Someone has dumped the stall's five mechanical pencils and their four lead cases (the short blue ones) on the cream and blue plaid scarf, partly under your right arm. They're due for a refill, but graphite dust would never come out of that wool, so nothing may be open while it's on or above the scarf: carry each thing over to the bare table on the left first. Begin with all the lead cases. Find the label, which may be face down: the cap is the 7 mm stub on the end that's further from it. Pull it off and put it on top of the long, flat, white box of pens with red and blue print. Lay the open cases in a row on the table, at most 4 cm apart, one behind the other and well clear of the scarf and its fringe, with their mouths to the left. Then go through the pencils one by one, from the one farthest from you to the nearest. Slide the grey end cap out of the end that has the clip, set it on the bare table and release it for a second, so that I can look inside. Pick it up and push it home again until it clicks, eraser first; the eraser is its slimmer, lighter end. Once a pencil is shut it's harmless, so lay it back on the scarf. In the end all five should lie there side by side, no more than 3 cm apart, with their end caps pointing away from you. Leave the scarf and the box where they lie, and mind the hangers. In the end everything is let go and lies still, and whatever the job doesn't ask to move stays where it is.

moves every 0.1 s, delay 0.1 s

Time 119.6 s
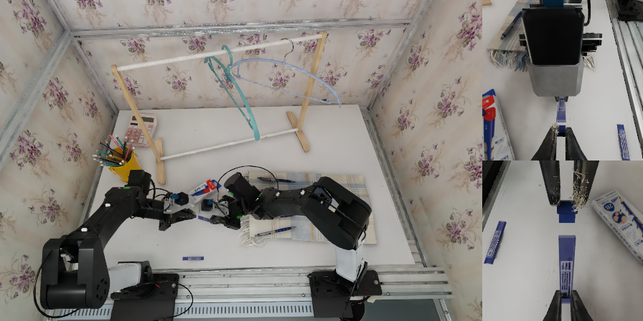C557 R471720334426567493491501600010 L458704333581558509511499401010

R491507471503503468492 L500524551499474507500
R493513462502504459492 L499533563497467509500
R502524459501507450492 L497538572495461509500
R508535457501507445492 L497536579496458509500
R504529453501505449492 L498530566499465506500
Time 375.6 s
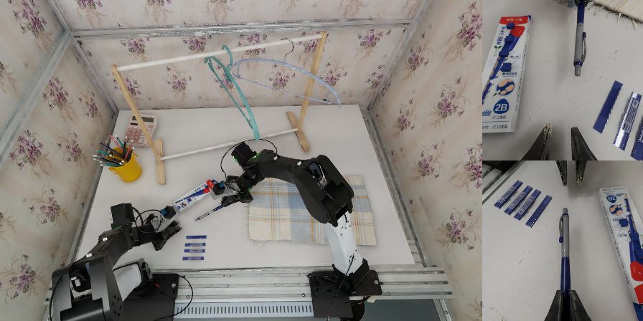C557 R474719351436568464449498586008 L442724331565563543556499417021

R485527494498495496493
R492525493498497498493
R496520499
R497518502
R497515503 L508503505
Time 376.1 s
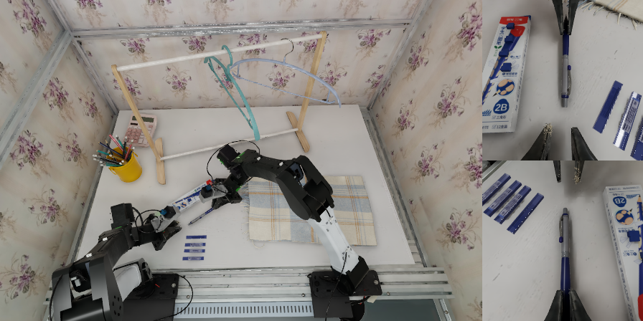C557 R471725349441570460446503584008 L442724331565563543556499417021

R497515502 L515506510
R498514502 L513506509
R499514502 L503507507499496500500
R499514501 L496505506500495501500
R499514501 L496505502499496501500
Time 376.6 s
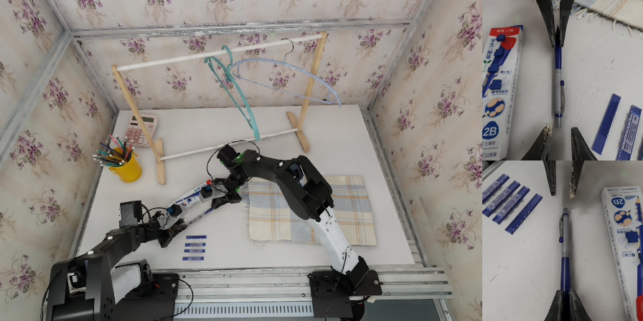C557 R470725349440569460446502584008 L447724334567561542553500415021

R500513501 L497506500499497501500
R502512501 L497506498498497501500
R503511501501500497493 L498505498
R504509501501500496493 L498503499
R505508502501501496493 L499502500
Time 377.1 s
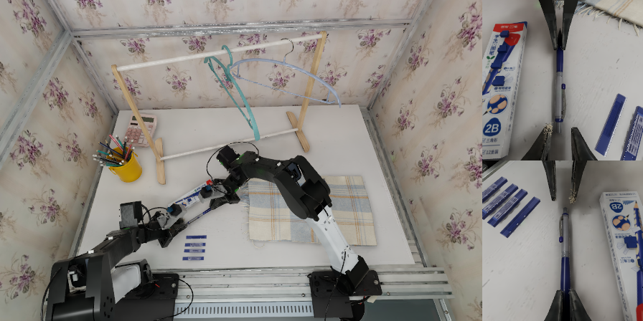C557 R469726349438566458445500583008 L447725334565562543555499417021

R505508501501501496493
R505508501501501496493
R505508501501501496493
R505507501501501496493
R504507501501501496493 L502502500
R505507501501501496493 L503505500500502500500
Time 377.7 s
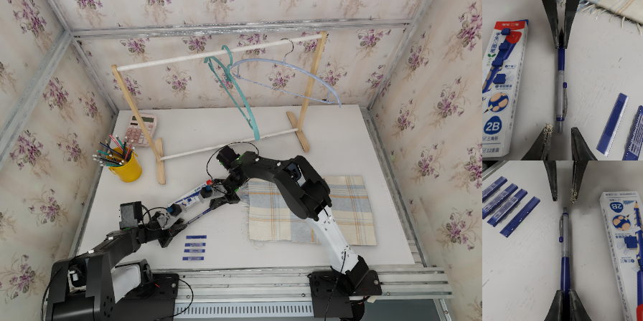C557 R469726349438566458445500583008 L447725334565563543556499417021

R504507501501501496493 L503504501
R504507501501501496493 L503504502
R504507501501501496493 L502502504
R504507501501501496493 L502504504
R504507501501501496493 L501504504
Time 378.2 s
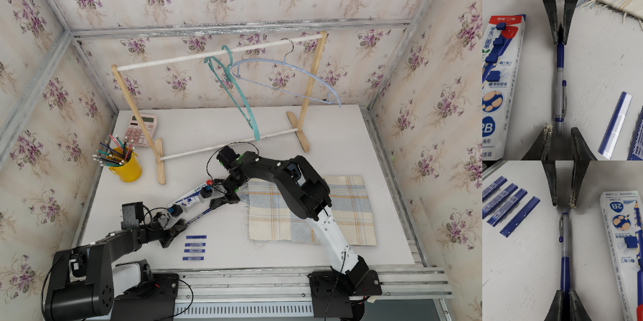C557 R469727349438567458445500583008 L447728334565563542556498417021

R504507501501501496493 L501502503
R504507501501501496493 L501499503
R504506501501501496493 L501499502
R504506501501501496493
R504506501501501496493
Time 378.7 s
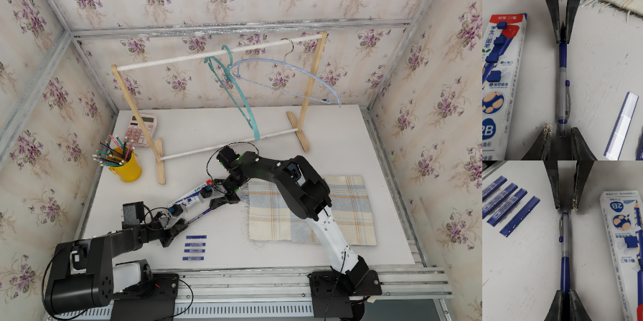C557 R469727349438567458445500583008 L447728335565563543556499417021

R504506501501501496493
R504506501501501496493
R504506501501501496493
R504506501501501496493
R504506501501501496493 L501499500
R504506501501501496493 L501499500
R504506501501501496493 L501499501
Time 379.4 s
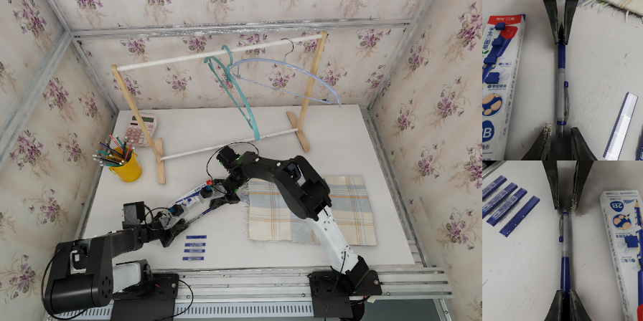C557 R469727349438567459445500583008 L447728335566563542555499416021

R504506501501501496493
R504506501501501496493
R504505501501501497493
R504505501501501497493 L500498501501500500495
R504505501501501497493 L500498501501500500495
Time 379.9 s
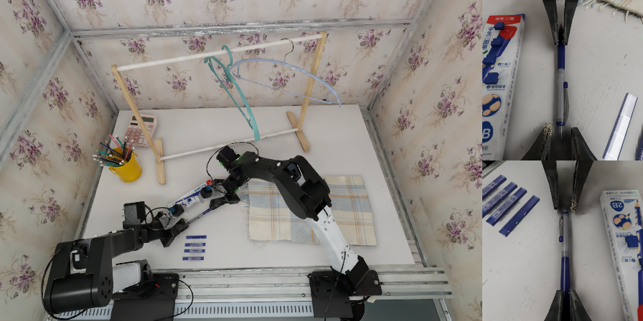C557 R469727349438567459445500583008 L447728335566563542555499416020

R504505501501501497493 L500499500500500500493
R504505501501501497493 L500500500500500500493
R504505501501501497493 L500500499499500500494
R504504501501501497493 L500500499500500500495
R504504501501501497493 L500500499500500500495
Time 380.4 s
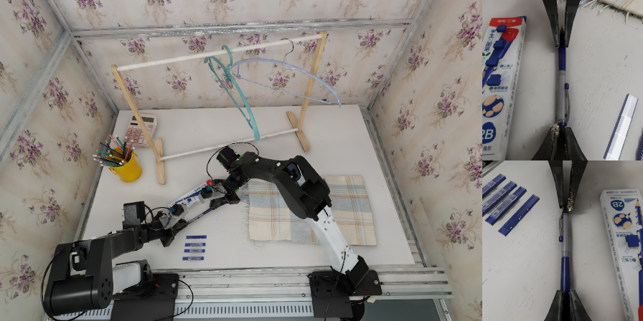C557 R469727349438567459445500583008 L447728335565562543555499416007

R504504501501501497493 L500500500500500500495
R504504501501501497493 L500500500500500500495
R504504501501501497493
R504504501500501497493
R504504501500501497493 L496501497500500500506
R504504501500501497493 L493501495
R504504501500501497493 L494501495
R504504501500501497493 L493501494
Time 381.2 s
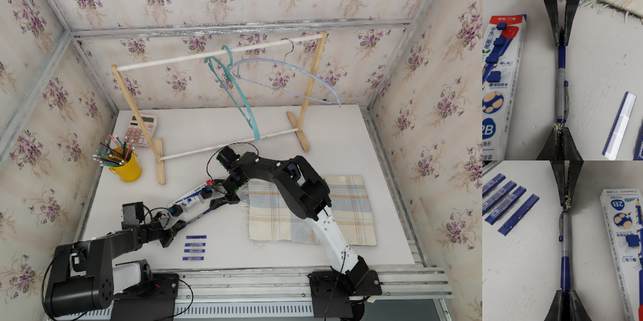C557 R469727349438567459445500583008 L446728334565563543556498417005

R504503501500501497493 L494501494
R504503501500501497493 L493501494
R504503501500501497493 L494500494
R504503501500501497493 L493501493
R504503500500501497493 L493501493
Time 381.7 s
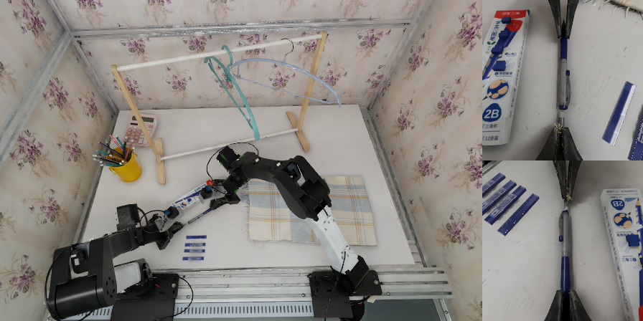C557 R469727349438567459445500583008 L443728333565562544556500417005

R504503500500501497493 L496500494
R504503501500501497493 L499500495499503499500
R504503501500501497493 L501500496499503499500
R504503500500500497493 L501500496498502499500
R504503500500500497493 L502500497
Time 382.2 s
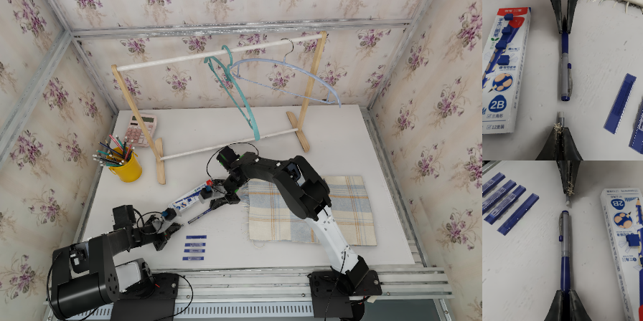C557 R469727349438567459445500583008 L442728332565562544555501417005

R504503501500501497493 L502500497
R504503500500501497493 L501500498
R504503501500501497493
R504503500500501497493
R504503500500501497493
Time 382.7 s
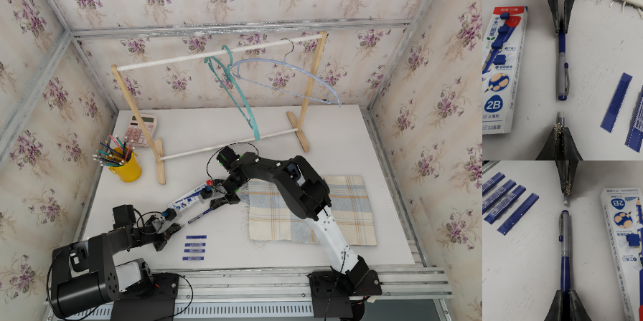C557 R469728349438567459445500583008 L442728332565563542554500416005

R504503500
R504503500
R504503500
R504503500501500496493 L500500500500500499515
R504503500502500495493 L500500500500500499515
R504503500502501495493 L500499500501500500510
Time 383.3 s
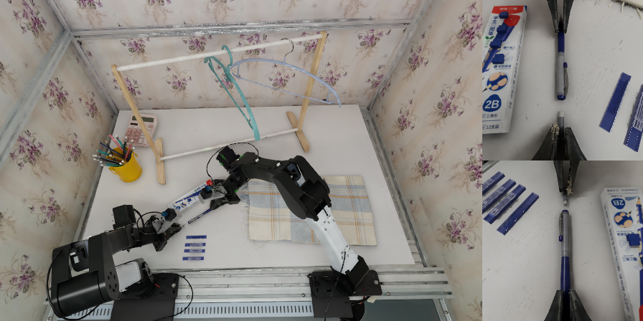C557 R469728349439568459445500583008 L442728331566562541554498416019

R504502500501501495493
R504502500501501495493
R504501500501501496493
R504501500501501496493
R504500500500501496493
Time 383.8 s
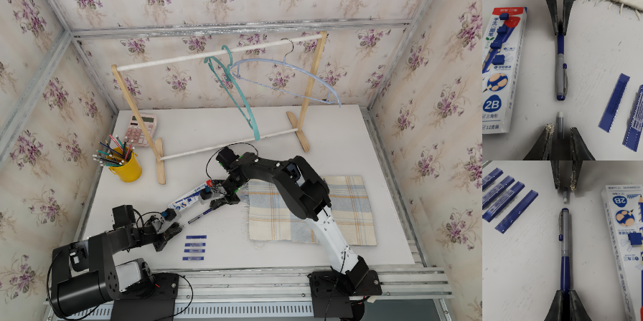C557 R469728349439569460445500583008 L442728332566562542554499416019

R504501500500501496493
R504500500500501496493
R504500500500501496493
R504500500500501496493
R504500500500501497493 L500502499
R504500500500501497493
R504500500500501497493
R504500500500501497493
R504501500500501497493
R504500500500501497493
R504500500500501497493
R504500500500501497493
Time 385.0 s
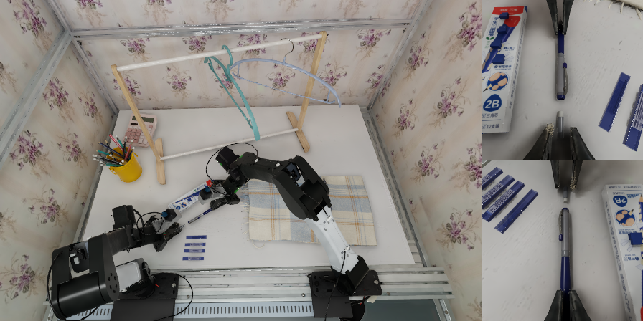C557 R469728349440569460445500583008 L442728331566562542554499416019

R504500500500501497493
R504500500500501497493
R504500500500501497493
R504500500500501497493 L501500500500500499495
R504500500500501497493 L501500500500500499495
R504500500500501497493 L501499500500500499493
R504500500500501497493 L501499500500500500494
